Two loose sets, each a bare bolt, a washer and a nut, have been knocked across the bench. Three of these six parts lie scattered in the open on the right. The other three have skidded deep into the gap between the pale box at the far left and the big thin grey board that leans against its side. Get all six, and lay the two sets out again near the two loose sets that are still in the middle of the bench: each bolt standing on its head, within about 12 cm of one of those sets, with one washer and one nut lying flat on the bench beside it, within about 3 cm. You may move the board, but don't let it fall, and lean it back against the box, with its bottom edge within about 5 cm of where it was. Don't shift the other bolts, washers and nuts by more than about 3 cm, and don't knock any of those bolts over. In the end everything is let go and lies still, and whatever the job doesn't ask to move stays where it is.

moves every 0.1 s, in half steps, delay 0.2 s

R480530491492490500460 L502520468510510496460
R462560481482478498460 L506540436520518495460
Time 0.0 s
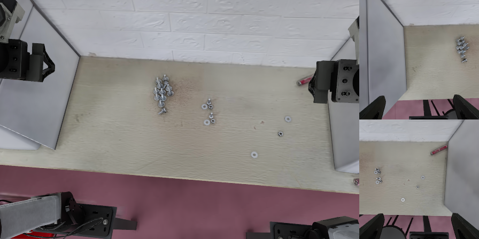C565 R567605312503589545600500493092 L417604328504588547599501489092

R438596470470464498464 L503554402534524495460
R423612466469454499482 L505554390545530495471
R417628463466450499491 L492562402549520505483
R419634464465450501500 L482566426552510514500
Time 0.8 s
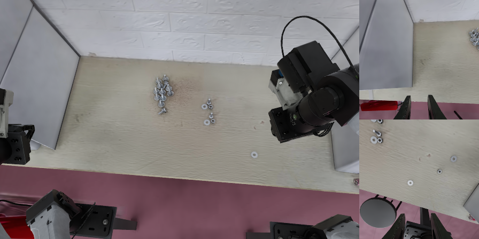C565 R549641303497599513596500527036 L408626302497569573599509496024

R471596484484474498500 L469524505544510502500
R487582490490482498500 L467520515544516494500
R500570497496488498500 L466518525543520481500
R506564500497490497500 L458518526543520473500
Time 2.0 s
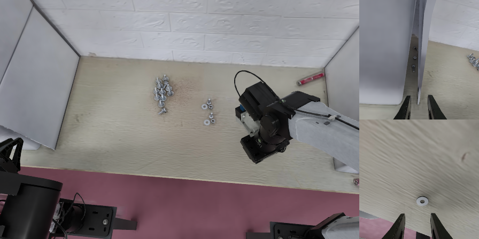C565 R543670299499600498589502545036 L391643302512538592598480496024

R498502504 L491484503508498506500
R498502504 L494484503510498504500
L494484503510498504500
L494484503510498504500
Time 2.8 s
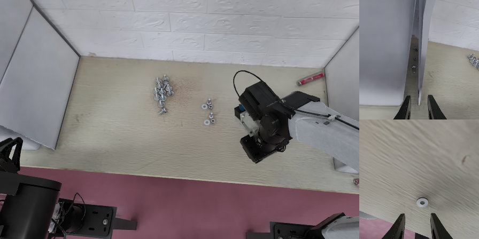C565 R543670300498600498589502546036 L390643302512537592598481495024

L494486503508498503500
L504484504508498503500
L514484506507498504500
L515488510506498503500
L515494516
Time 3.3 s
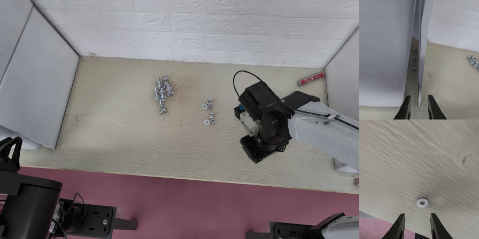C565 R543670300498600498589502546036 L390642303511536593598482495024

L512498521504500490500
L514498523505500487500
L514494523507498485500
L514488526509498483500
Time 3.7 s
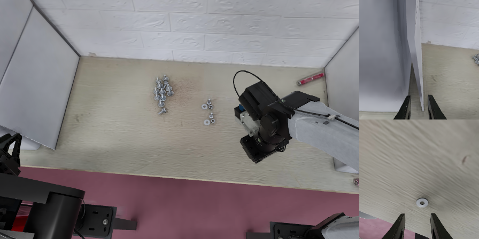C565 R543670300498600498589502546036 L390641305508535593599490496024

L515482527515498480500
L516478529516496476500
L519476526518496472500
L518472524519496471500
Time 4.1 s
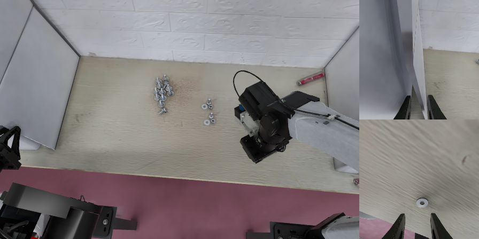C565 R543670300498600498589502546036 L390638309506528596600495495024

L517478520518496469500
L515482519515496466500
L512488519513496468500
L511492517513496468500
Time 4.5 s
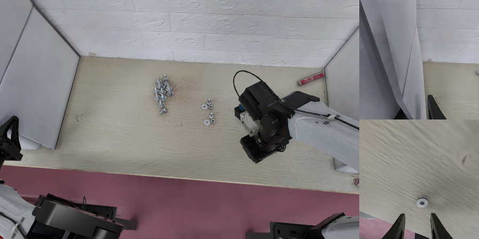C565 R543670300498600498589502546036 L391632313506515599600497495024

L508494517513494468500
L505494517513494471500
L500502514506494472500
L494512508499494470500
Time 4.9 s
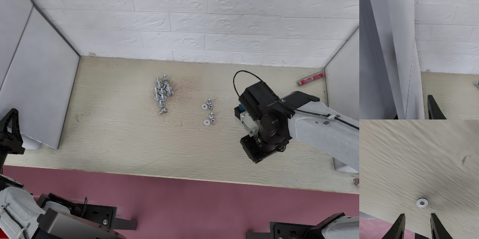C565 R543670300498600498589502546036 L393627316506502600600496494024

L496512504498494480500
L494508503499494487500
L496506504499494493500
L497506503500496494500
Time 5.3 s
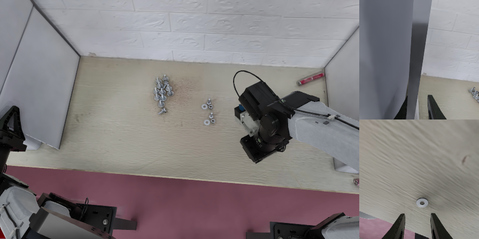C565 R543670300498600498589502546036 L393627317506500600599486494024

L497506503
L497506503499496496500
L497508503497496494500
L497506503
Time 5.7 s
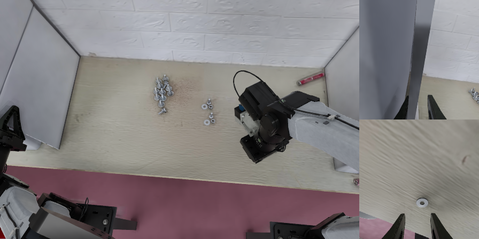C565 R543670300498600498589502546036 L393627317506500600599486494024

L497502503
L497502503
L497502503
L496502501
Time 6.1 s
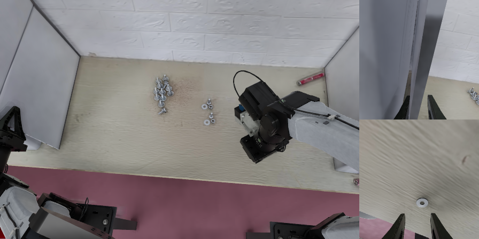C565 R543670300498600498589502546036 L393628317506501600598483494024

L497502503
L497502503
L497500503
L497502503
L497502503
L497502503
L497500503500496500476
L497500503500496500476
L497500503500496500495
hold
L500478497504500502500
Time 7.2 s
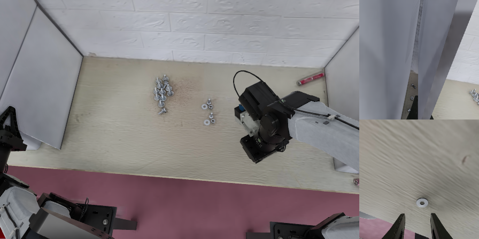C565 R543670300498600498589502546036 L392628317504501600598483496004

L499458493507500502500
L497442489508500503497
L497424486513500507497
L493428487512500519497
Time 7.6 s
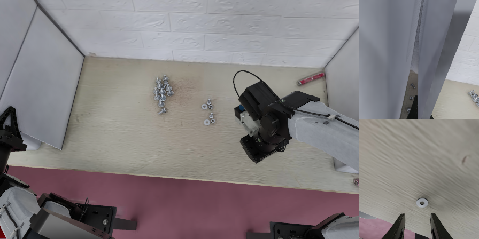C565 R543670300498600498589502546036 L393628317504501600598480496004

L490436490511500523497
L489448494509498530497
L489456497508498534497
L487458498506494541497
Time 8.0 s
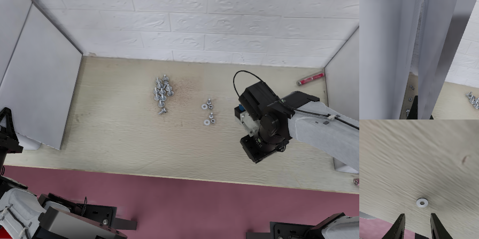C565 R543670300498600498589502546036 L392625315504499600598480496004

L483462497506492547497
L480462497506488550497
L479460498507488551497
L479468498506488547497
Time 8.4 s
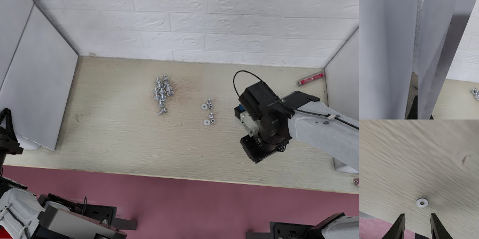C565 R543670300498600498589502546036 L392625315504499600599491496004

L477474500505486543497
L477490500504488533497
L480504500501488524497
L482516501500488520497
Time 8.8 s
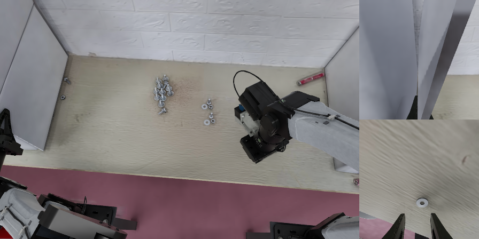C565 R543670300498600498589502546036 L392625314503499600600506497004

L479530501498486518497
L476536501497484511497
L475530499496484507497
L479530498496488498497
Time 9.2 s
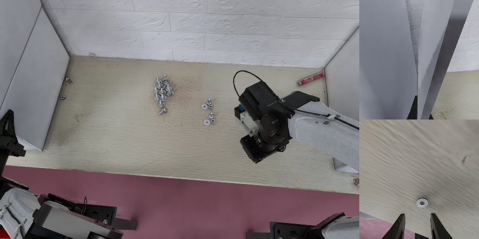C565 R543670300498600498589502546036 L393627315507499600599511494004

L484530498495492491497
L490528498493496484497
L494528497492500480497
L500526497492504474497
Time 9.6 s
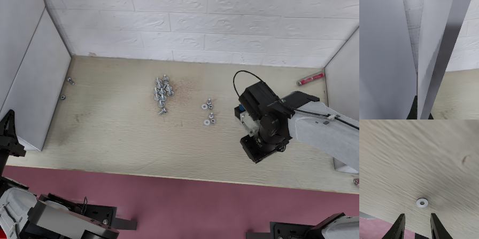C565 R543670300498600498589502546036 L393627315508499600599513492004

L506526497492508469497
L510526496491510464497
L518526496489514460497
L527528496488518456497
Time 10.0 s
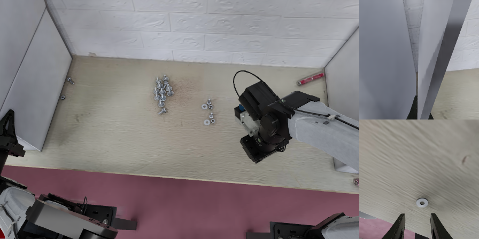C565 R543670300498600498589502546036 L393627315509500600599512491004

L535528496490522455497
L545530495488526453497
L550532494488528450497
L552532494488530450497
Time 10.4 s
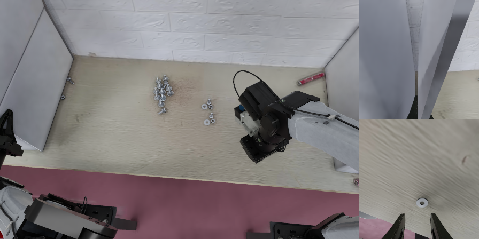C565 R543670300498600498589502546036 L393627315510501600599507490004

L558532494488532447497
L558532494488532447497
L559534496488532447497
L551528495490526455497
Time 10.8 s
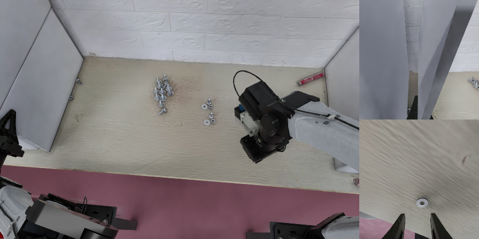C565 R543670300498600498589502546036 L395627315515501599599499485004

L540524495488520462497
L518506496495506472497
L506484497503498483497
L493468498506490489497
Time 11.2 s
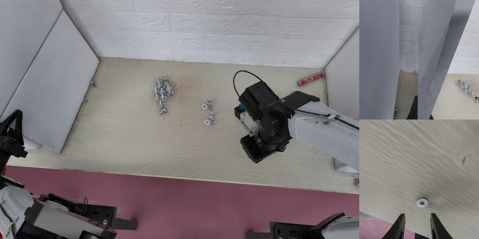C565 R543670300498600498589502546036 L398628315521501598597487479004

L476454501507480490497
L465458506507474502497
L456462509508470511497
L449468510507468519497
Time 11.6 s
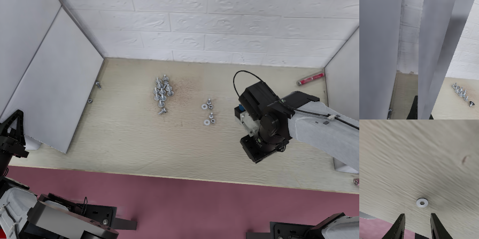C565 R543670300498600498589502546036 L399626314520498598596480481004

L447468512507468527497
L456474512506474530497
L463476511506478533497
L474486511504486527497
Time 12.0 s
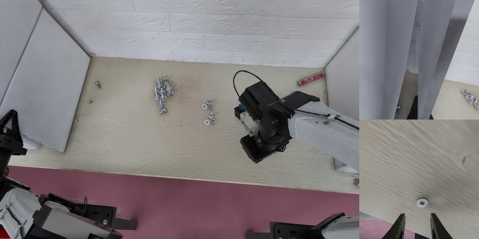C565 R543670300498600498589502546036 L394628315507500600597479493004

L481496510502490520497
L483508508501492518497
L481520507500490517497
L484520504498490516497
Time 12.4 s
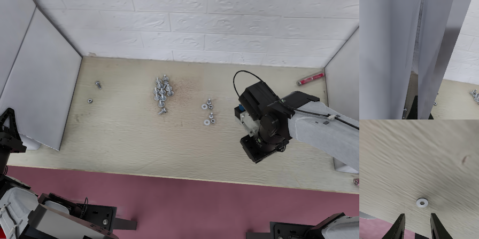C565 R543670300498600498589502546036 L392628316504499600599484496004

L486520503497490514497
L484520501497488514497
L484520501497488514497
L486520500497488514497
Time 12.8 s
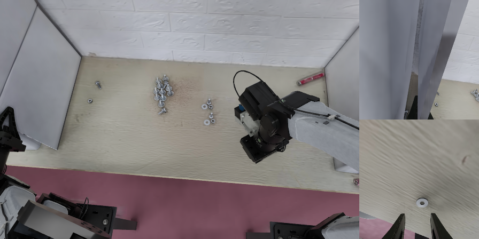C565 R543670300498600498589502546036 L392628317504498600599486495004

L486520500497488514497
L484520501497488514497
L484520501497488511497
L484520501497488511497
L484520501497488511497
L484520501497488511497
L484520501497488511497
L484520501497488511497
L487500498500490511497
L490480496501490510497
L492460494503492509497
L492442494504496507497
L493424493507498507497
L496410493510500510497
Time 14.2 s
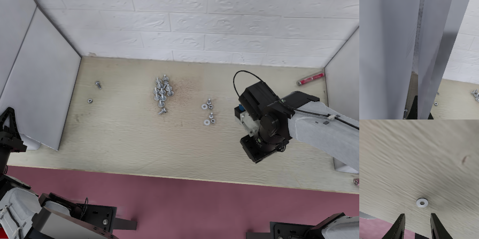C565 R543670300498600498589502546036 L392627316503500600599485497004

L497414491511502517497
L497420491511500523497
L496440493509498527497
L494450494508498534497
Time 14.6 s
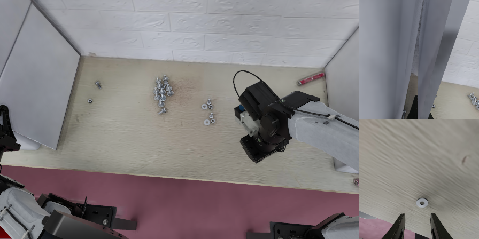C565 R543670300498600498589502546036 L392623315503499600598482497004

L489454497508496540497
L486456497508494545497
L486456497508492548497
L483460497506492550497
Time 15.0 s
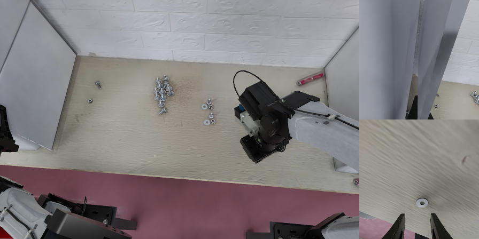C565 R543670300498600498589502546036 L392622315503499600599489497004

L483460497505490548497
L480462497506490547497
L483458497506492538497
L486456497506492530497
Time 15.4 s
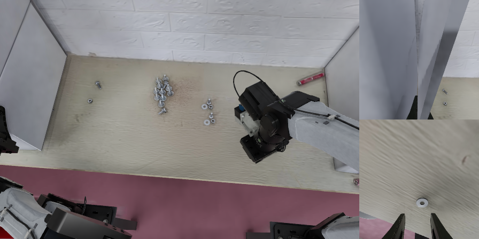C565 R543670300498600498589502546036 L391622315502499600600504498004

L483458497507490524497
L482458498507490521497
L480458500507490519497
L480458497507490519497
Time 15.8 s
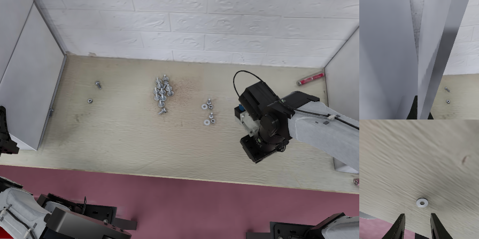C565 R543670300498600498589502546036 L392622314503499600599510497004

L482456498507490521497
L482458498505490520497
L482456498507490519497
L480456497507490519497
L480454497507490519497
L482454498508490520497
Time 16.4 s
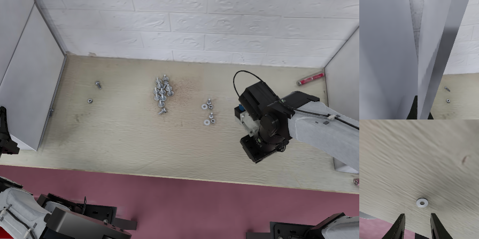C565 R543670300498600498589502546036 L392623314504500600599511496004

L482454498508490520497
L500500500500500500497
L500500500500500500497
hold
L497488500503498506497
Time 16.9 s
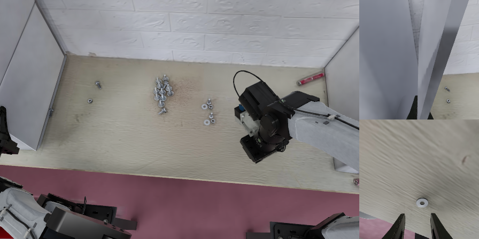C565 R543670300498600498589502546036 L392623314504500600599511496004

L497486500503498506497
L497486500503498506497
L492482500504496513497
L489480500504492516497
L484478498505490520497
L482474498505488523497
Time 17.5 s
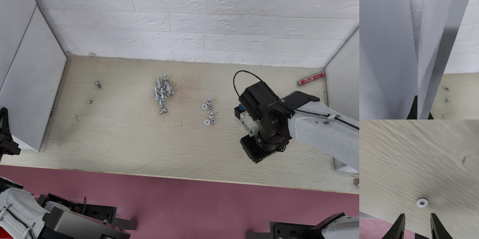C565 R543670300498600498589502546036 L392624314504500600599510496004

L479474498505488523497
L476472498507484527497
L473472498507484524497
L473472498505484523497
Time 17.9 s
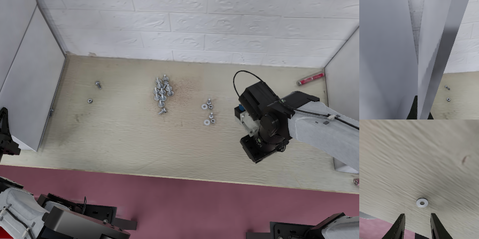C565 R543670300498600498589502546036 L392624314504500600599512496004

L473472498505484523497
L473470498505484523497
L473470498505484523497
L473470498505484523497
L473470498505484523497
L473470498505484523497
L473472498505484523497
L473474498505484520497
L473476498505484520497
L475476499505484520497
L475476499505484520497
L473476498505484520497
L473476498505484520497
L475476499505484520497
L475476499505484520497
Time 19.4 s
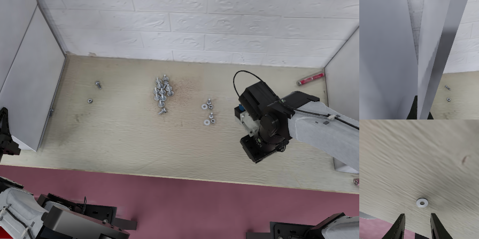C565 R543670300498600498589502546036 L392624314505500600599513495004

L475476499505484520497
L475476499505484520497
L475476499505484520497
L475484499505484520497
L476492498504484518497
L476500498504486518497
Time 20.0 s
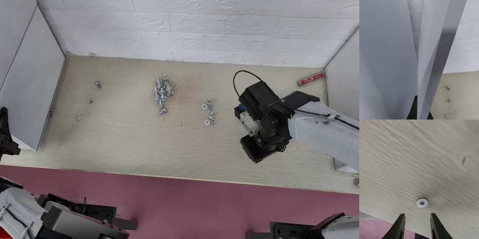C565 R543670300498600498589502546036 L392623314505499600599513496004

L476506498504486518497
L477512497502484517497
L480516497501484516497
L480520497501484516497
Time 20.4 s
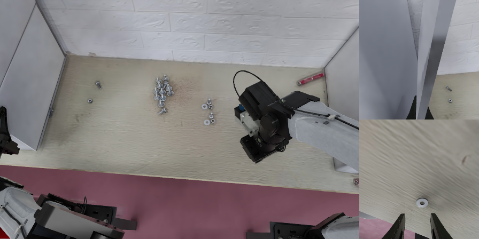C565 R543670300498600498589502546036 L391623315505498600599514496004

L477524497500484514497
L477526497500484514497
L479526498500484514497
L480520497500486514497
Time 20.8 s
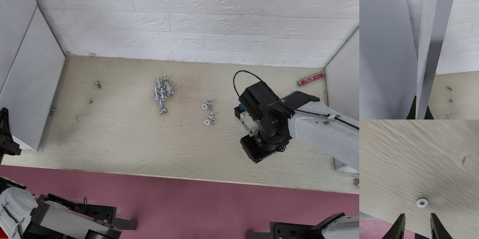C565 R543670300498600498589502546036 L391625315505498600599515496004

L479514498500486514497
L480510497500486514497
L480510497500486514497
L480510497500486514497
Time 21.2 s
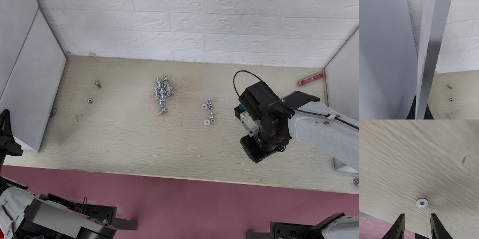C565 R543670300498600498589502546036 L391626315504498600599515496004

L480510497500486514497
L480510497500486514497
L480510497500486514497
L480510497500486514497
L480510497500486514497
L480510497500486514497
L480510497500486514496
L480510497500486514497
L484512498498488510497
L487512498497488506497
L490514498497490503497
L492516500497492500496
L492518500499494496496
L494520500497494494496
